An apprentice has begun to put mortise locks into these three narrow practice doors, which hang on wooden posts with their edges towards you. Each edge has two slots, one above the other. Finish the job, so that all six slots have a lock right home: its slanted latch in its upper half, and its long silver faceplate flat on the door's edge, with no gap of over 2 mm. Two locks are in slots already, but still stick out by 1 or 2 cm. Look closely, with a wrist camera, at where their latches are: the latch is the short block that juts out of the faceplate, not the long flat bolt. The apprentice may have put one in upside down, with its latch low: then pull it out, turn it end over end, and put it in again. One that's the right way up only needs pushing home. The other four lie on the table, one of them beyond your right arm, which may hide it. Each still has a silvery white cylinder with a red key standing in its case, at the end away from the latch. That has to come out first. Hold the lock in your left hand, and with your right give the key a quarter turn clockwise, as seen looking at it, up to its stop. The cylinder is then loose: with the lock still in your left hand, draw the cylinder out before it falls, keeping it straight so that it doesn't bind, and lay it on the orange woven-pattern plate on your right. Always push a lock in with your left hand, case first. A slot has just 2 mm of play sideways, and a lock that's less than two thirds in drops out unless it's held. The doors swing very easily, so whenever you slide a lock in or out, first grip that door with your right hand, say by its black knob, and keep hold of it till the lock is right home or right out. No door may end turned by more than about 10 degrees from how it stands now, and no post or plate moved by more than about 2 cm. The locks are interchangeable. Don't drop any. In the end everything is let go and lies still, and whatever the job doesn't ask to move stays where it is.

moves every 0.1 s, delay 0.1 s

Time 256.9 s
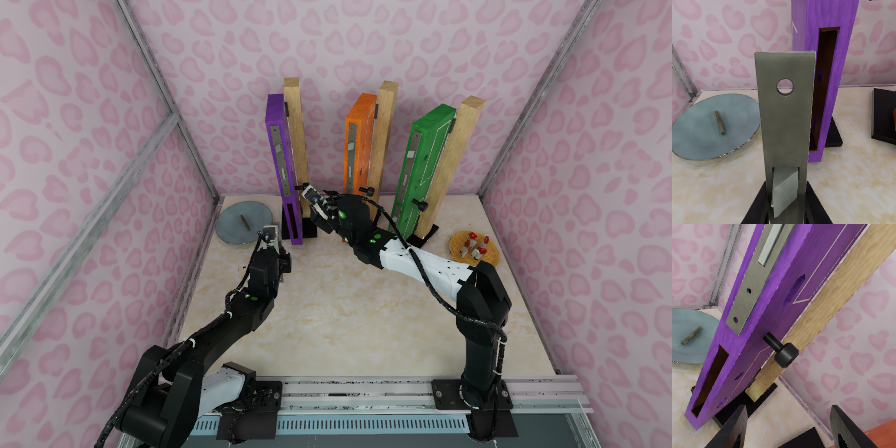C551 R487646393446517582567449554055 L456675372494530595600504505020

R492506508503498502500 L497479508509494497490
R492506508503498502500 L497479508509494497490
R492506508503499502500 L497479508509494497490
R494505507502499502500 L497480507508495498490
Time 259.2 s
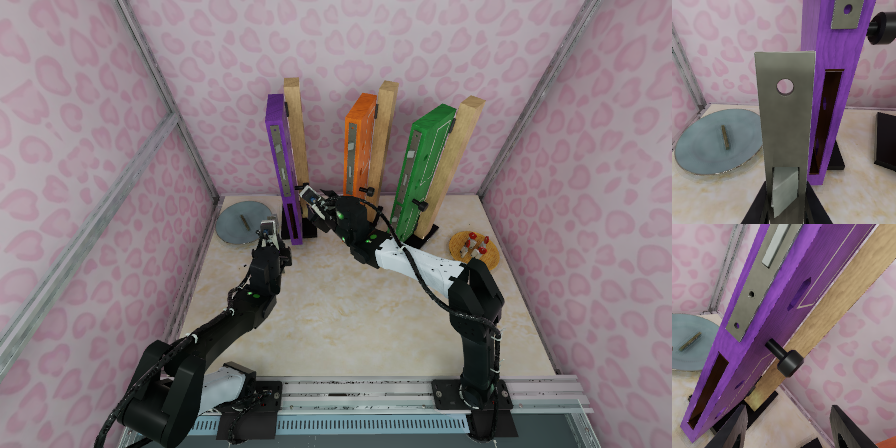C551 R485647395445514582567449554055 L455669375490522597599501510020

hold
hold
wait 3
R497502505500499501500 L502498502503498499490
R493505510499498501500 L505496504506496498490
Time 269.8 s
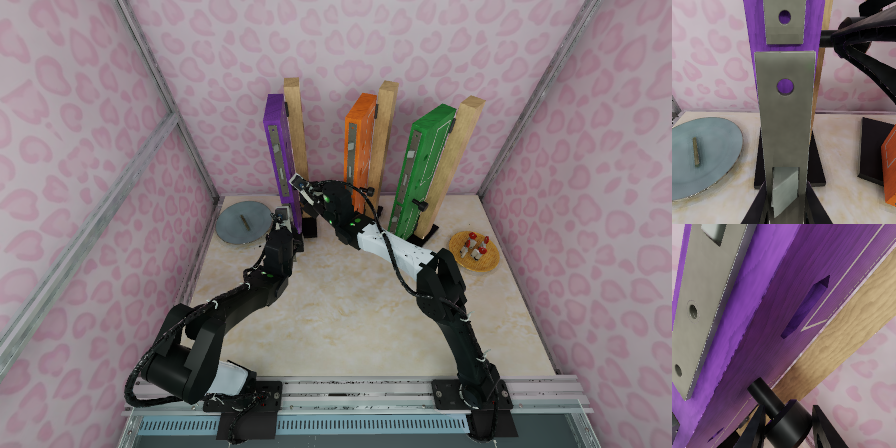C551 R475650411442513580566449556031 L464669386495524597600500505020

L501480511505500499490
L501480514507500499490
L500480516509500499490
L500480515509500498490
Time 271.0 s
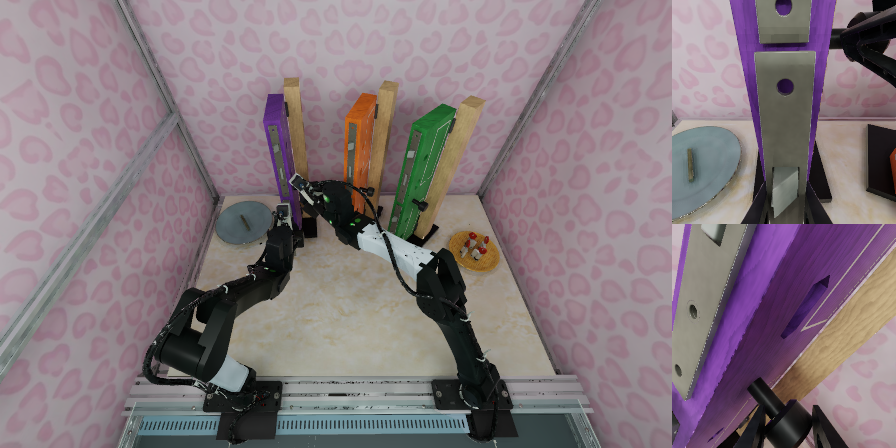C551 R475650411442513580566449556031 L463670393495519598600501505020

L499493506512500499490
L499495505511500499490
L499497505511500499490
L500498505511500499490
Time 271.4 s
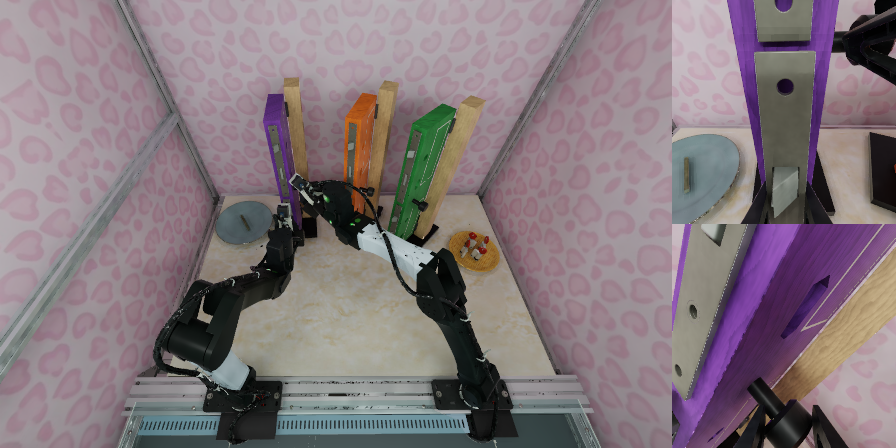C551 R475650411442513580566449556031 L463671395495514599600501505020

L499500505510500499490
L499501503508500499490
L499502502508500499490
L499504503509500499490
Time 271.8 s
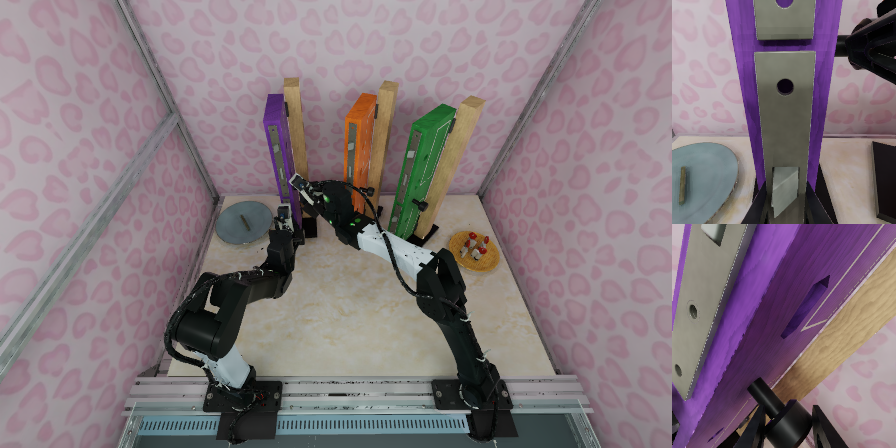C551 R475650411442513580566449556031 L463671397495508600600501505020

L499505504510500499490
L498507504509500499490
L499505501507500499490
L499505501504500499490
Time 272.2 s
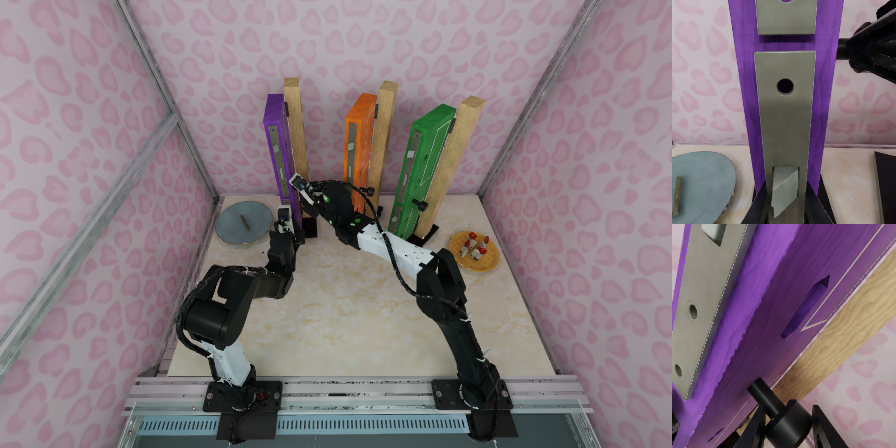C551 R475650411442513580566449556031 L463672398494500600600500506020

L500500500500500500490
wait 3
L500503500
L500506500
L500509500
L500512500
L500515500498500501490
L500519500
L500523500
L500528500497500501490
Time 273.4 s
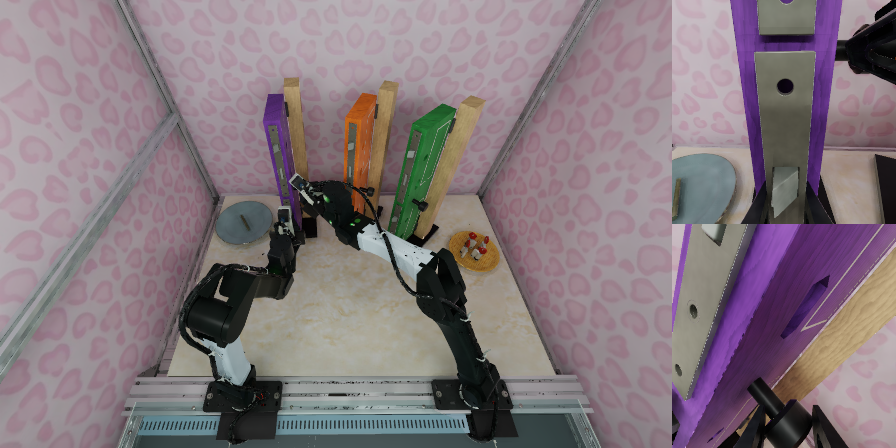C551 R475650411442513580566449556031 L463672398494499600600500506020

L500532500495500501490
L500537500493500502490
L500536500493501502517
L500536500492501502517
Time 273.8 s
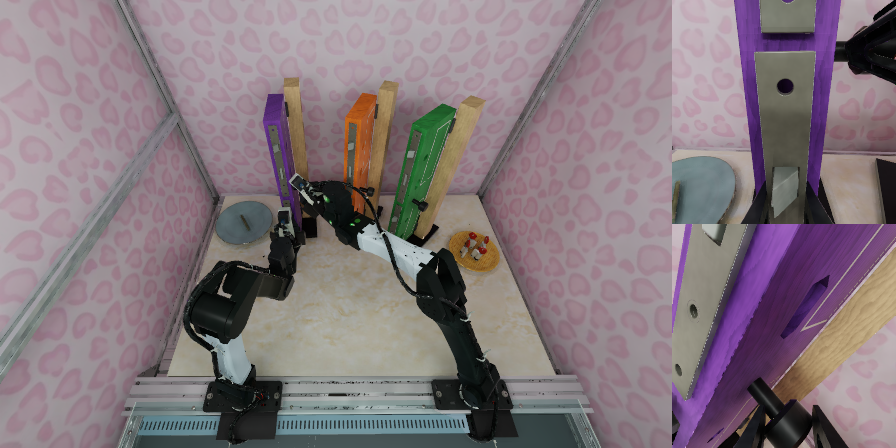C551 R475650411442513580566450556031 L463672398494495600600500506020

L500536500491501502515
L496537500490499502500
L495537500490499502500
L495537500490499502500
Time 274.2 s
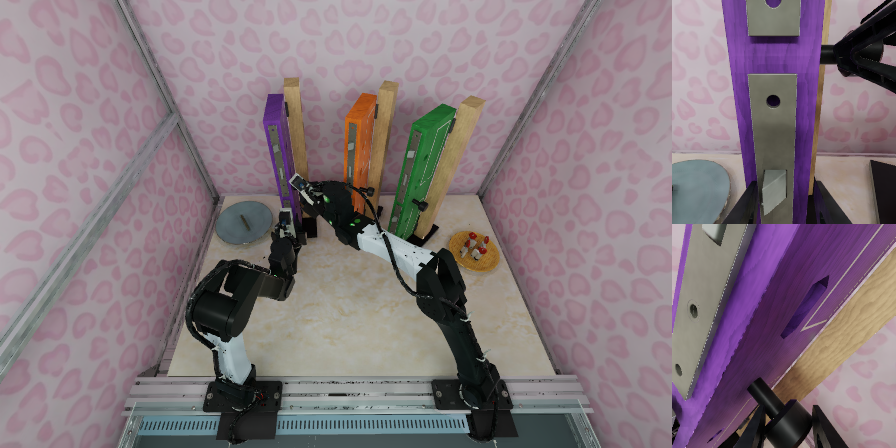C551 R475650411442512580566450556031 L464672398496494600600499504035

L496543492486498502500
L495549485483498501500
L496555477480498500500
L498562471476499501500
L499562477476500502472
L502563484477501503472
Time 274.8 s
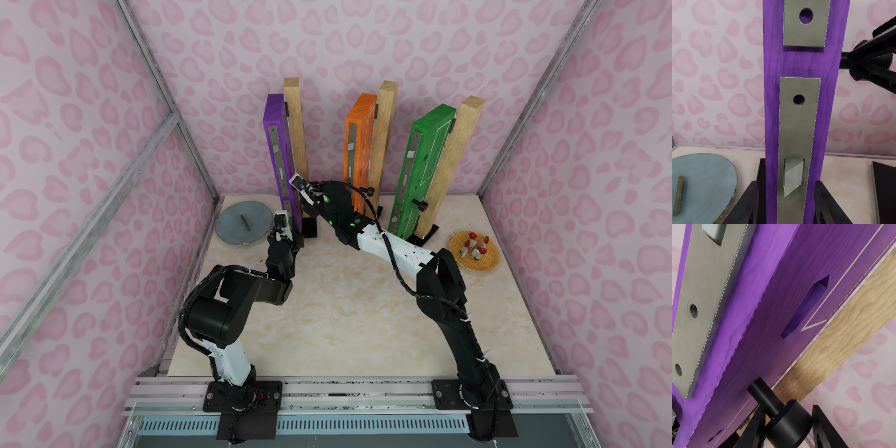C551 R475650411442512580566450556031 L462671394493495600600495507029

L502563489478501505485
L502563489478501505500
L503563489479501506500
L503562489479501506500
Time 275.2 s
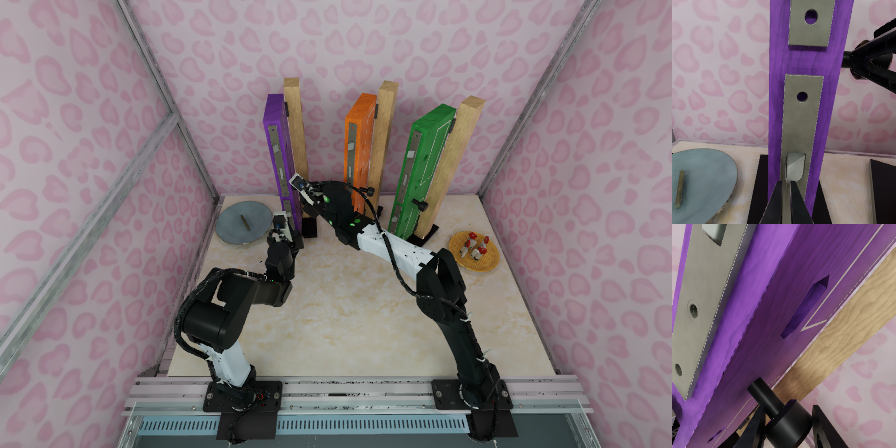C551 R475650411442512580566450556031 L462672393493497600600494507005

L502555491481501505500
L501544495484501504500
L500532498488500503500
L500520499492500503500
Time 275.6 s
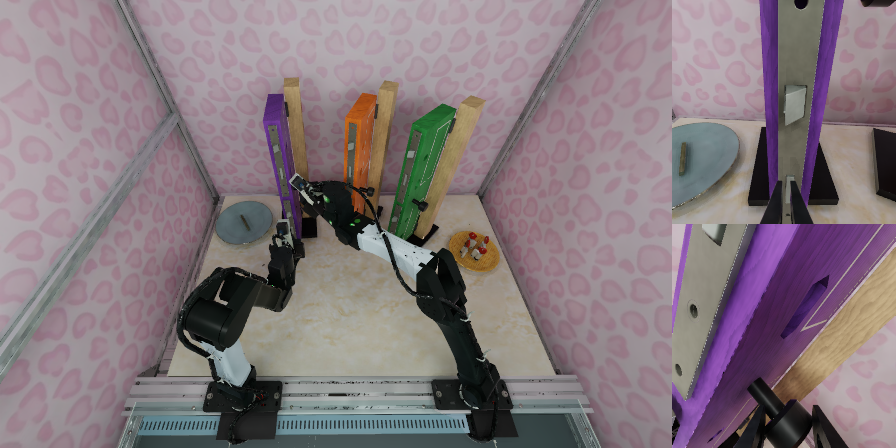C551 R475650411442512580566450556031 L462682391493509599600498507005

L500511499496500502500
L500504499
hold
hold
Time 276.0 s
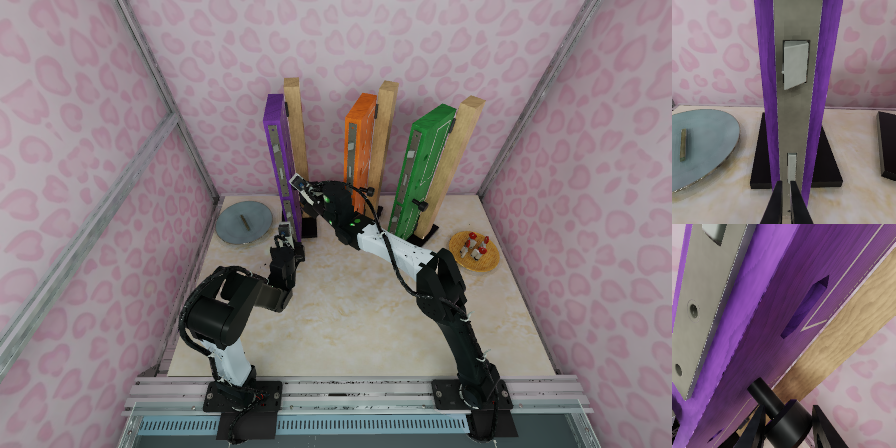C551 R475650411442512580566450556031 L462687390493515599600500507005

L501498500
hold
L500498501
hold
L500498501
L499498501
L499498501
L500498501
L500498501
L500498501
L500497500
L500497500
L500497501
L500497500
L500498500
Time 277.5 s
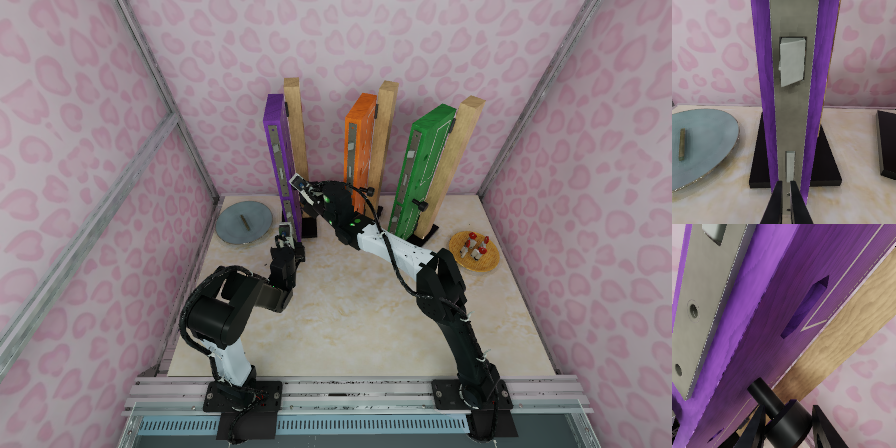C551 R475650411442512580566450556031 L463687390494515599600500507005

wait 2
L500499503
L500499506
L500498508501500500500
L501498510
L502496512502500499500
L502495511
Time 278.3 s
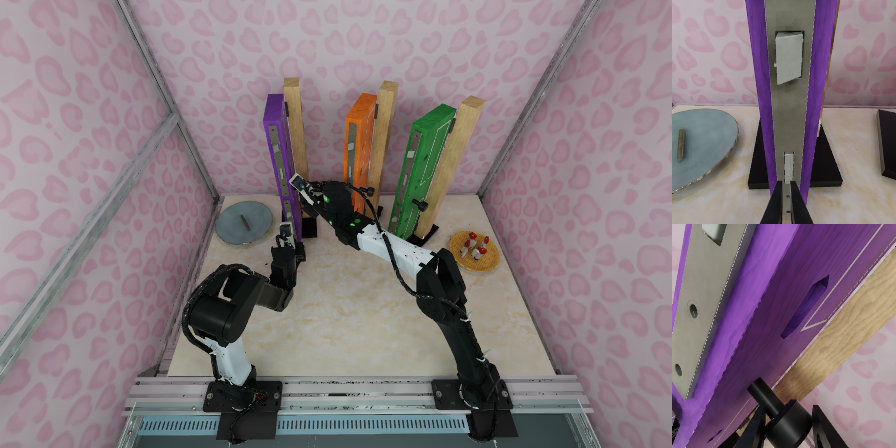C551 R475650411442512580566450556031 L463688391494515599600500506005

L501494512503501499500
L501495512503501499500
L500495512
L500495513
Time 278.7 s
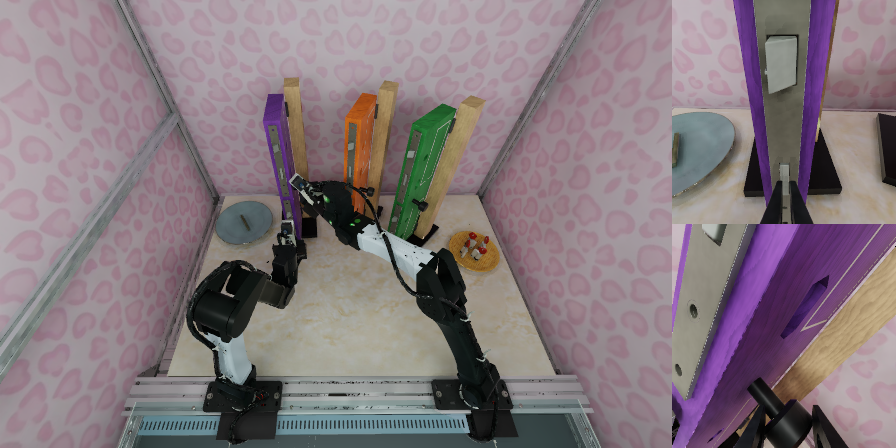C551 R475650411442512580566450556031 L464688394494514599600500506005

L500494513
L500494512
L499494511502500500500
L498494511502500500500
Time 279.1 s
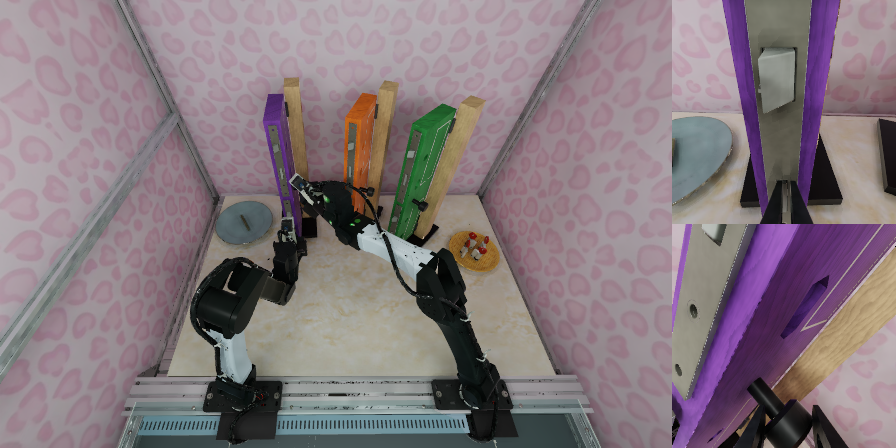C551 R475650411442512580566450556031 L464687396494512599600499506005

L498494510
L497492511503500499500
L496490511503500499500
L496490511504500498500
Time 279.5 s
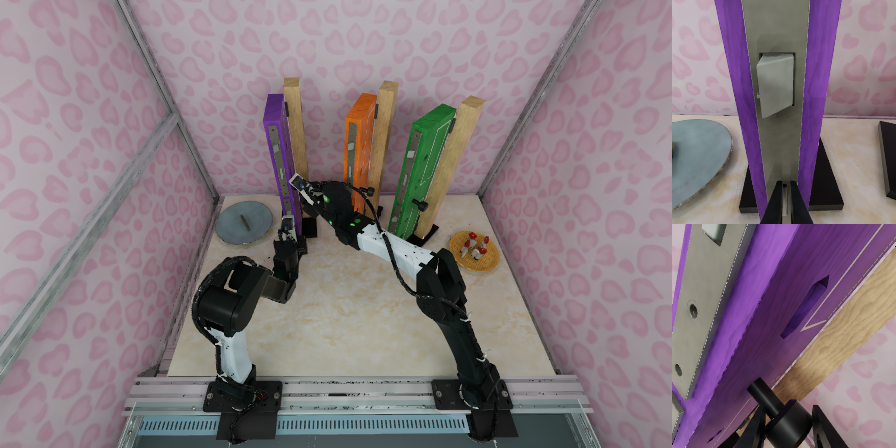C551 R475650411442512580566450556031 L464686397494511599600500506005

L500500500500500500500
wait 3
R500490499502500503490
R499480499504499506490
R499480499504499506526
R499480499504499506526
R499481499504499506523
R498477498505499507500
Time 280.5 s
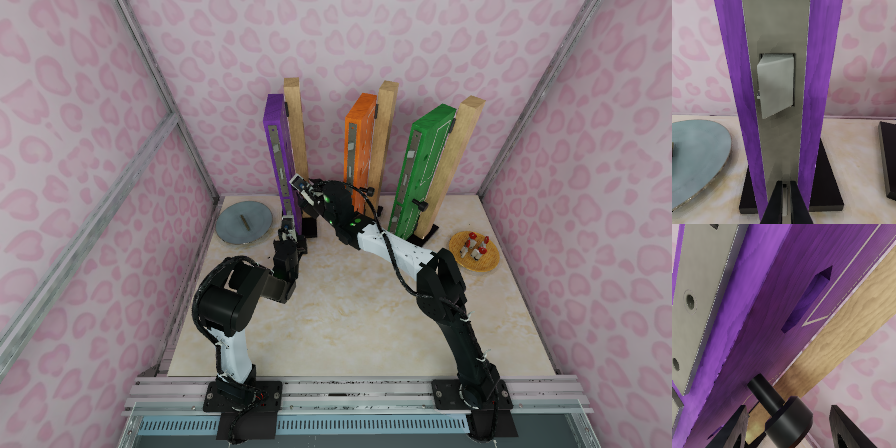C551 R475651411442514580566449556055 L464686397494511599600500506005

R497477497505498507500
R497478497505499506500
R497480497505499505500
R502477493505500505500 L498497493501499500500
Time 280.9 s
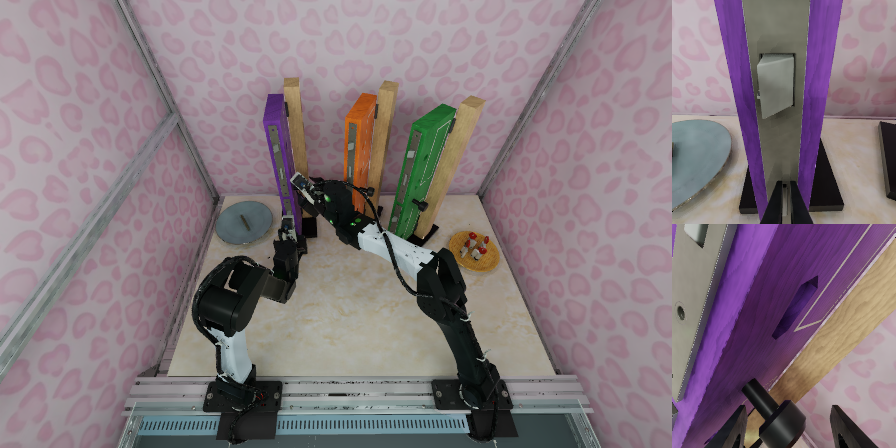C551 R476649411442511581567450555055 L464686397494511599600500506005

R507475488506500505500 L496494486502497499500
R514480477504501504500 L497493470501497500500
R519486469 L498489458
R521493464500501500500 L504486460502500499500
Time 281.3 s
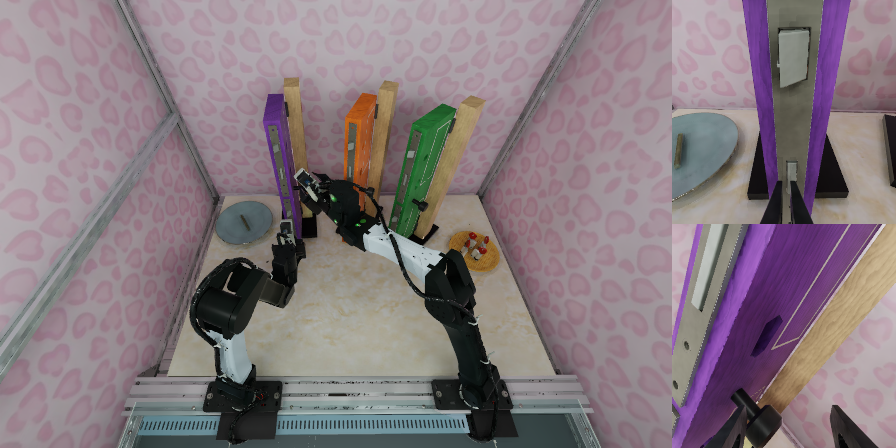C551 R479642407442504581570451553055 L462688392492513599600501508005

R519496460499500499500 L506487469502502499500
R515500463 L503494484501501499535
R512505467498499498500 L501498491500500499535
R506510478497500497500 L501499495500500499519
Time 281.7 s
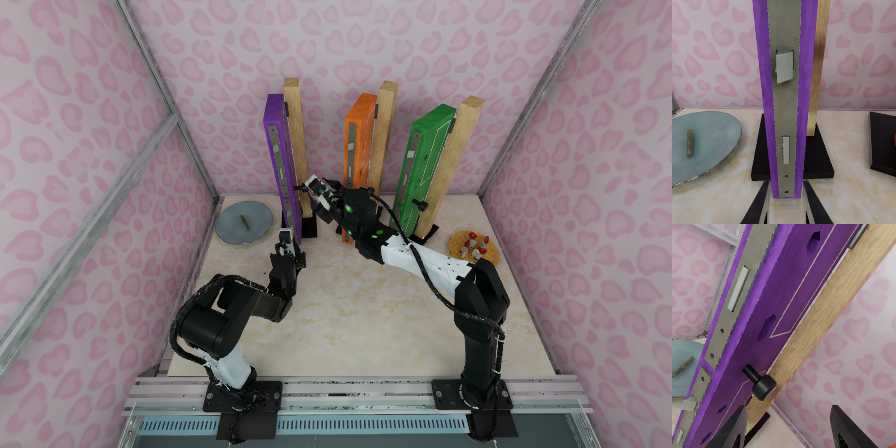C551 R487636395441503581570452553055 L464684384494511599600500506030

R502516486497500496500 L501499496
R497519493497500496500 L501499496
R496522497496500496500 L501499496
R495520499497500496500 L501498496
